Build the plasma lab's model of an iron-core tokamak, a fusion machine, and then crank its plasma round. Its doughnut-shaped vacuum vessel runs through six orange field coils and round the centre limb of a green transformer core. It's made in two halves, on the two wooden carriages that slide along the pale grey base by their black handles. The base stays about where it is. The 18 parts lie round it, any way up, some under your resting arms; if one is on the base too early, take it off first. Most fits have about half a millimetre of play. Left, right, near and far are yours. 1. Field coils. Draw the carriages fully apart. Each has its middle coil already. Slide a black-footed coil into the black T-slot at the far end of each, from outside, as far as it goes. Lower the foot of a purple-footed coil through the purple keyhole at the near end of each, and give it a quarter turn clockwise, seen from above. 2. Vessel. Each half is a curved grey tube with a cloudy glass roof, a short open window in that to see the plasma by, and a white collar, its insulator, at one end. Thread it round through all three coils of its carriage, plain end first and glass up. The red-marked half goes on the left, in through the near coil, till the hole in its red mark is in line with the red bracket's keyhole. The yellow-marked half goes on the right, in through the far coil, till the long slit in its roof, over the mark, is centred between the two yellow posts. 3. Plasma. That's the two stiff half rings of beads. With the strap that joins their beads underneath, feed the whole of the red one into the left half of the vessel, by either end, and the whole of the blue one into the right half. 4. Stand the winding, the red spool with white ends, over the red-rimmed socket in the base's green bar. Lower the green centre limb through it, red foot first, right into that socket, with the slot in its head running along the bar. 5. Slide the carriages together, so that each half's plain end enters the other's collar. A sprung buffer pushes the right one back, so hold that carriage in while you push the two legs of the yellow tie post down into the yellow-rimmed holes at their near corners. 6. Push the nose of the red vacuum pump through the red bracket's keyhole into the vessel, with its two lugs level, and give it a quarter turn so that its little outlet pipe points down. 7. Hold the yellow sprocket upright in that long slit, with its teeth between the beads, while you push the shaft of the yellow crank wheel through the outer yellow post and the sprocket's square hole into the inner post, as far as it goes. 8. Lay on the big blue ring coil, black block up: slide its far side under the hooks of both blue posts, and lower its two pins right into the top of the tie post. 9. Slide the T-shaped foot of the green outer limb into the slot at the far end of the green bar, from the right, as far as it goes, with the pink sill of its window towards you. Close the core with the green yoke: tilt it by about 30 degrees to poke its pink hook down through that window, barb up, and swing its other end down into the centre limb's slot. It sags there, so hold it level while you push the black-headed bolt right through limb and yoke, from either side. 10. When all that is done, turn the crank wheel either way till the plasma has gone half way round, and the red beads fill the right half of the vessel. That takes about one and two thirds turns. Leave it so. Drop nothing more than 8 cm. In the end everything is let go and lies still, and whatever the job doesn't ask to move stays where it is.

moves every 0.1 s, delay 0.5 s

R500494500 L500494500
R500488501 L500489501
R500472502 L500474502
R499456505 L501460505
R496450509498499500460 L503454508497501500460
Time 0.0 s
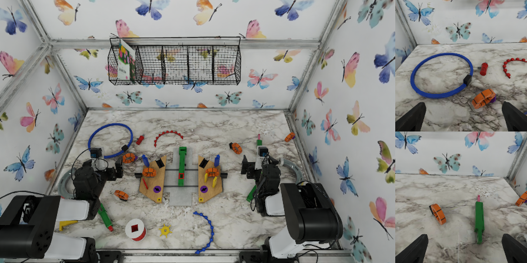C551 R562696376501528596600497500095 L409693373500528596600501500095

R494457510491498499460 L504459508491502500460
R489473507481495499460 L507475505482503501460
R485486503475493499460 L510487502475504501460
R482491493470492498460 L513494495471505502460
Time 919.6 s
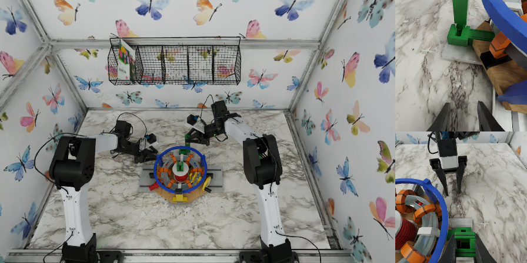C551 R488693396413549499500502600022 L454715389577563514519499402035

R499502500
R499503500
R499503500
R498504499
R498504499
R498504499
R499505499
R499505499
R499505499
R499505499
R499504499
R499503500
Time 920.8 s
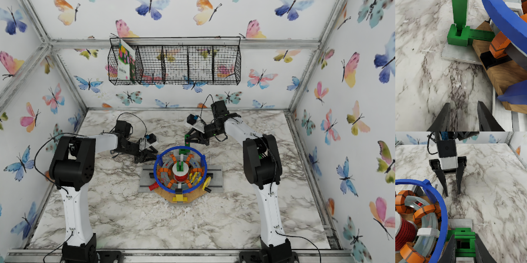C551 R488693396413549499500502600022 L454715389577563514519499402035

R500502500
hold
hold
hold
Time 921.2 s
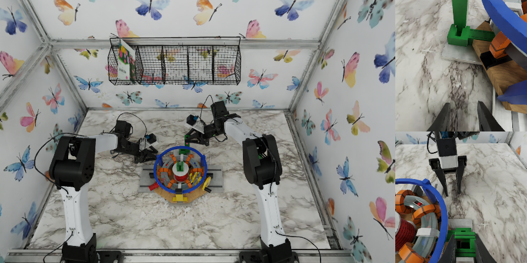C551 R488694396413549499500502600022 L454715389577563514519499402035

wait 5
R499501500
R498501500
R498501500
R497501500
R497501500
R496501500
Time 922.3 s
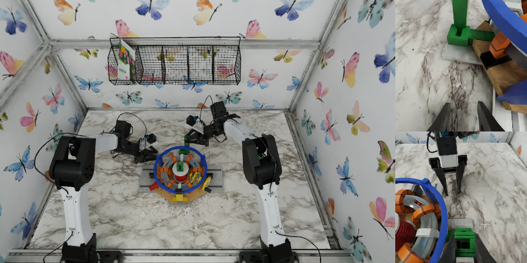C551 R487694396413549499500502600022 L454715389577563514519499402035

R495501500
R494501500
R494501500
R494501500
R494501500
R494501500
R494501500
R494501500
R496501500
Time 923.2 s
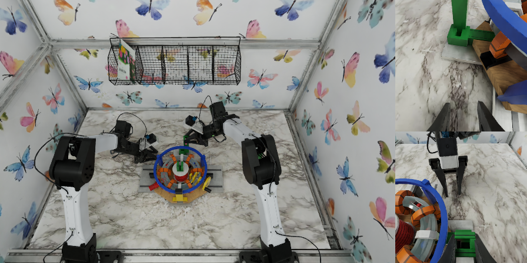C551 R486694396413549499499501600022 L454715389577563514519499402035

R497501501
R497501501
R497501500
R498501500
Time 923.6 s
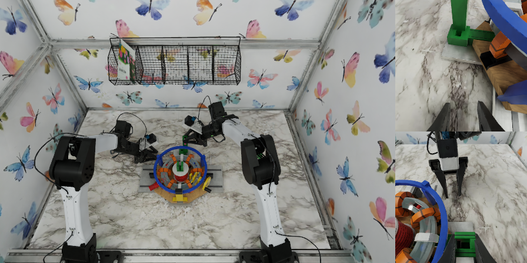C551 R485694396413548499499501600022 L454715389577563514519499402035

hold
hold
hold
R499501500
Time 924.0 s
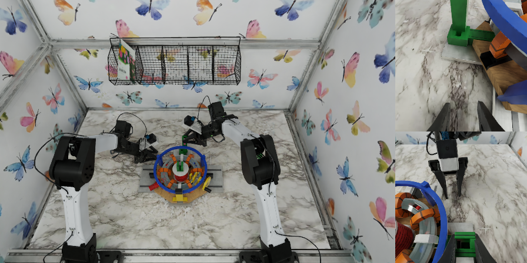C551 R485694396413548499499501600022 L454715389577563514519499402035

R498501500500500501490
R497501500
R496501500
R496501499
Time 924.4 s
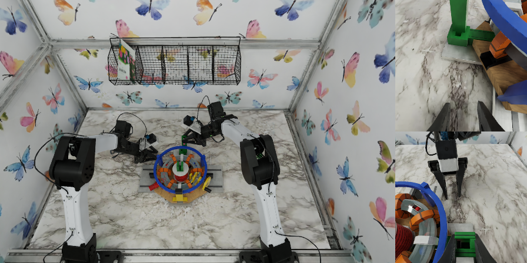C551 R485694396413549499500502600022 L454715389577563514519499402035

R496501499
R496501499
R497501500
R497501500
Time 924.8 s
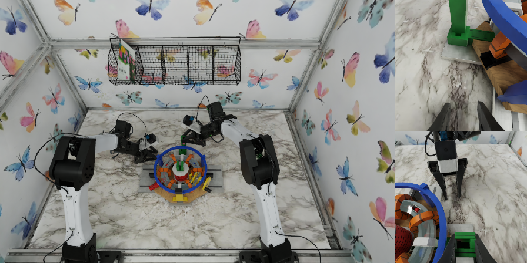C551 R484694396413548499500502600022 L454715389577563514519499402035

R497501500
R496501500
R496501499
R496501499
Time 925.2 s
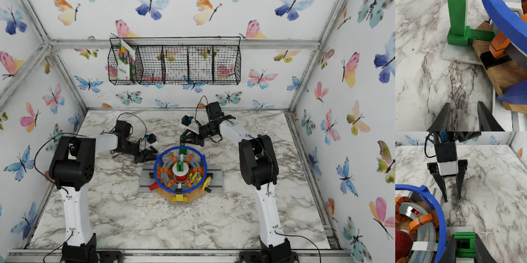C551 R482694396412548499500502600022 L454715389577563514519499402035

R496501499
R496501499
R496501499
R496501499
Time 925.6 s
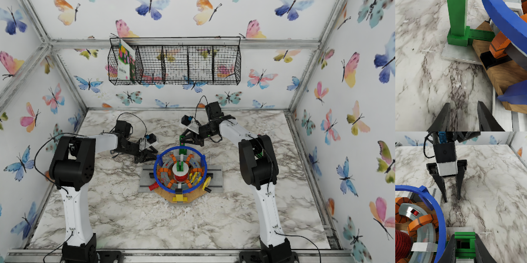C551 R482694396412548499500502600022 L454715389577563514519499402035

R496501499
R500500500500500500490
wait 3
R500500500500500500522
R500500500500500500522
R500500500500500500519
R504498501
R507496504
R507496504
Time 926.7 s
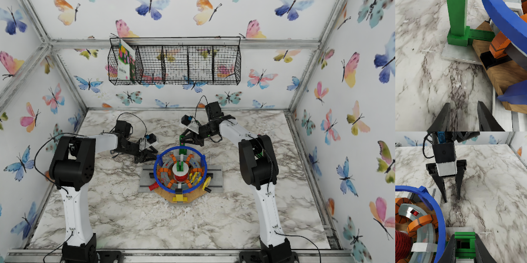C551 R482694396412548499501503600023 L454715389577563514519499402035

R505496502
R505496502
R504496502
R503496501
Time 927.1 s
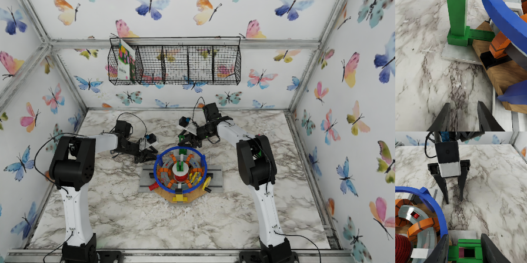C551 R480695395413548498499503600042 L454715389577563514519499402035

R501496499
R499496498
R499496499
R499497499
R499496499
R499496499
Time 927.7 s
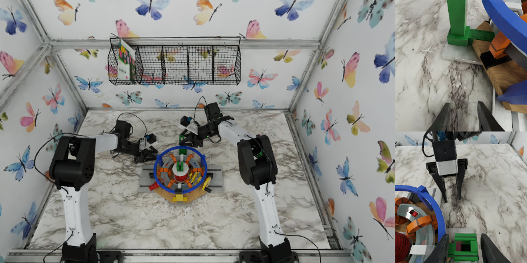C551 R481695396413548499500503600042 L454715389577563514519499402035

R499496500
R500496500
R500496500
R500496500
R500496500
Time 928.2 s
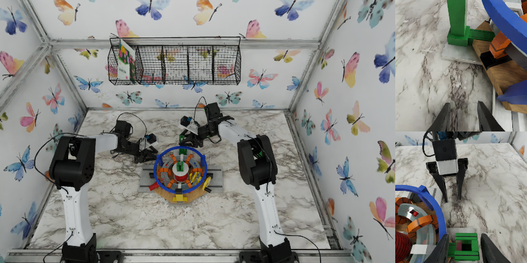C551 R481695396413549498500503600042 L454715389577563514519499402035

R500497500
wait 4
R502500500
R503499500
R508497500
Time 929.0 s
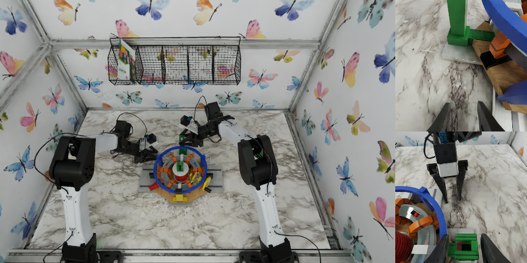C551 R481694396412548499500503600042 L454715389577563514519499402035

R513494499
R521488502500501500500
R527484503501502500500
R531478508502507499500
R531473512502511498500
R531469517502517497500
R531470521501522497500
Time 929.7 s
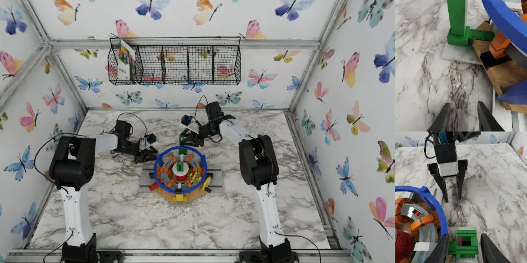C551 R484693396413549500502504600042 L454715389577563514519499402035

R532470524500525499500
R533470527501527500500
R534468528502528502500
R535466527502529503500
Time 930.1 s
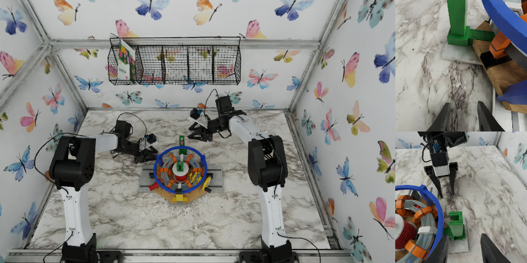C551 R493685399413549508510500600042 L454715389577563514519499402035

R536469525503528505500
R537472524503528506500
R539492522502528505500
R541509522501527504500
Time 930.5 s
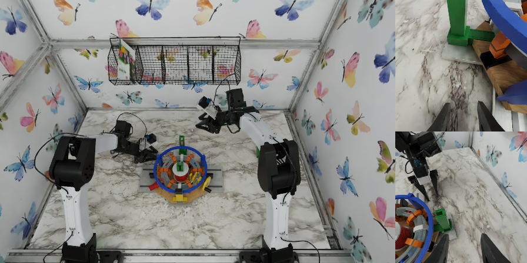C551 R503673405419551529532498595042 L454715389577563514519499402035

R531515519501521502500
R529522517501518501500
R528524514502517500500
R531529511502518499500
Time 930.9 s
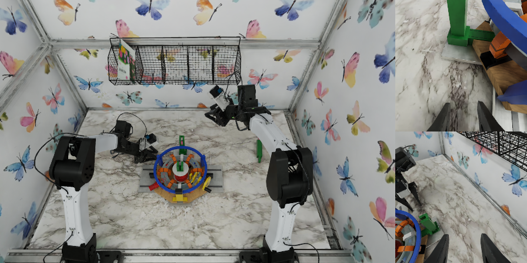C551 R513663410428547551556498583042 L454715389577563514519499402035

R526520511503514499500
R527517509504515500500
R528516507505515500500
R533524503503517500500
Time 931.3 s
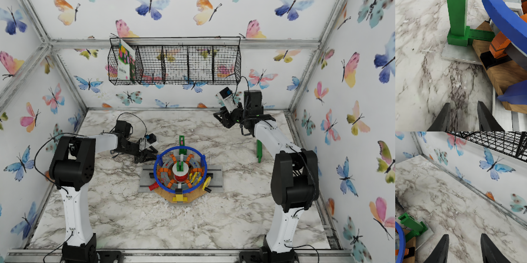C551 R524670412440549564573502568042 L454715389577563514519499402035

R527517505503514499500
R528516504504515499500
R529516501505516499500
R534522496504518499500
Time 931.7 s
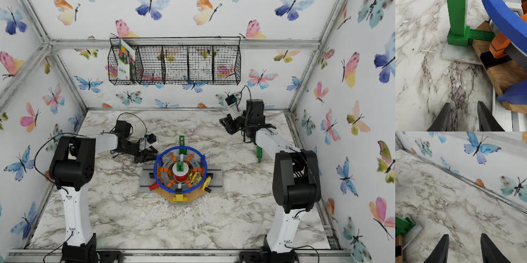C551 R531679412450551570582502557042 L454715389577563514519499402035

R528516499504514499500
R529513498505515500500
R530511495506516500500
R534518490506518500500
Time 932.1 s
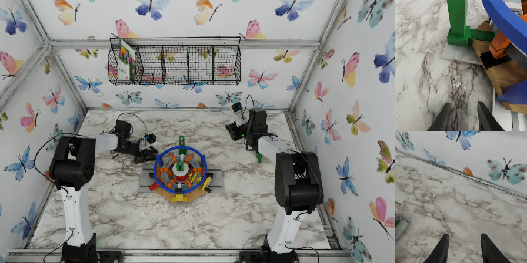C551 R538687410459553574588503547042 L454715389577563514519499402035

R528512494505514499500
R528509493506515499500
R529508490507516499500
R533513483506518499500
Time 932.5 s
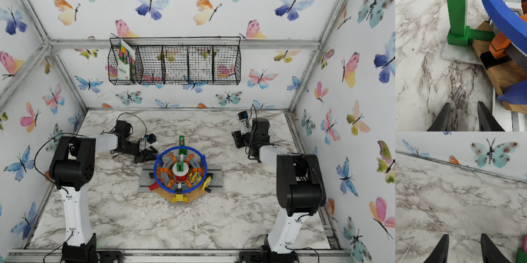C551 R546695406470555578594503534042 L454715389577563514519499402035

R528509489505515499500
R528506488506515499500
R528504486507515499500
R529508481506516499500
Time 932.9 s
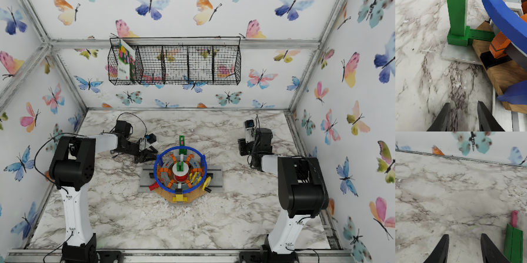C551 R554702400482555581598502521042 L454715389577563514519499402035

R526506485506514499500
R523503490506513499500
R521500494507511499500
R519501494506510499500
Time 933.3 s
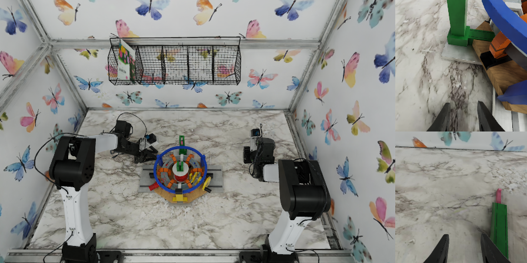C551 R561708393493556583600502508042 L454715389577563514519499402035

R517502495505509499500
R513502497504507499500
R510503502504505499500
R509505505503504499500
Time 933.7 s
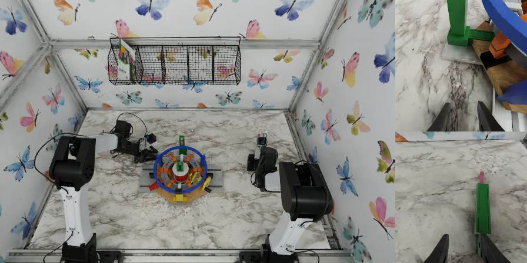C551 R567712387503555583600501496042 L454715389577563514519499402035

R508509506502504499500
R508511506501504499500
R507510508501503499500
R507506510502503499500
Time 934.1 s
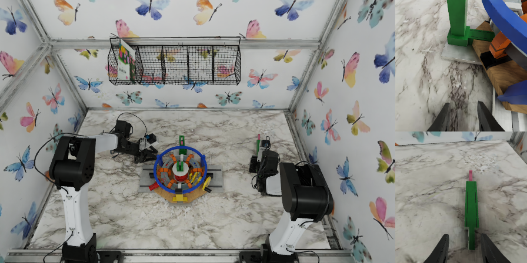C551 R571712385509552585599501489042 L454715389577563514519499402035

R507503510503502499500
R506503508502502499500
R505503506502502499500
R504504505
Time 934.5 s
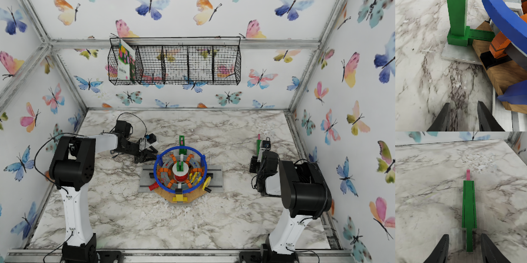C551 R571714385510553584599501488042 L454715389577563514519499402035

R504505504
R504505504
R504504503
R503499503
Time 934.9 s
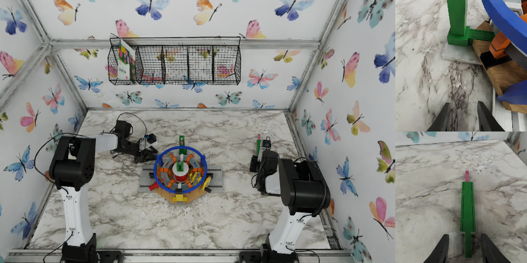C551 R572714387510552585599501487042 L454715389577563514519499402035

R503497503
R501498502
hold
R500502499
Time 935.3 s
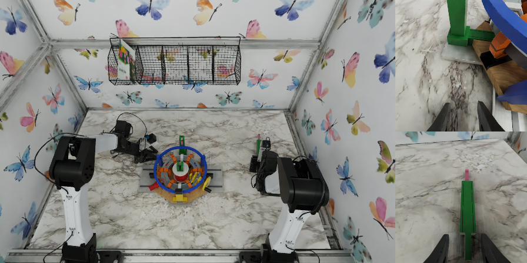C551 R572716387511552585599501487042 L454715389577563514519499402035

R499503499
R499502499
R499502499
hold
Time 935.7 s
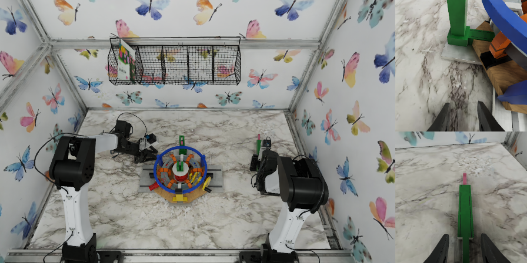C551 R573714388512550586599501485042 L454715389577563514519499402035

hold
R500502503
R501504507
R503507513500501500500
R504508515
R504507515
R504503510
R504501509
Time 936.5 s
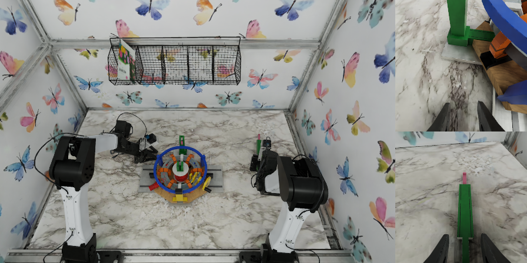C551 R573715389512551585599501485042 L454715389577563514519499402035

R503501508
R503502509
R502503508
R502502506
